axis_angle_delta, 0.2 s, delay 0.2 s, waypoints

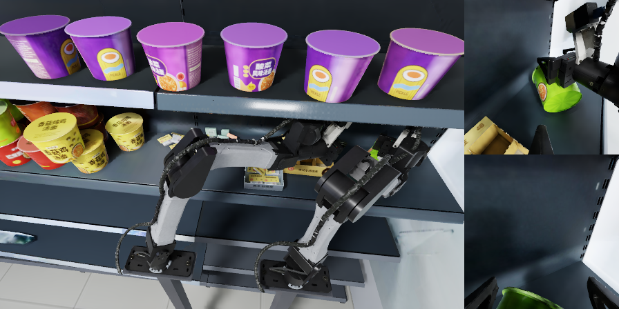R 375 -528 137, 90 -43 -5, -43 -90 0, 93. L 304 -324 157, 46 -86 -20, -88 -47 0, 0. Camera -277 -49 657, 71 8 -70, 11 -99 0

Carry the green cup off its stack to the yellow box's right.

right position: 1.3 -0.4 -3.9; rotation: 0.72 0.56 -0.40 9.3; gripper: 9.3
left position: 0.0 0.2 0.2; rotation: -0.69 -0.47 -0.55 0.8
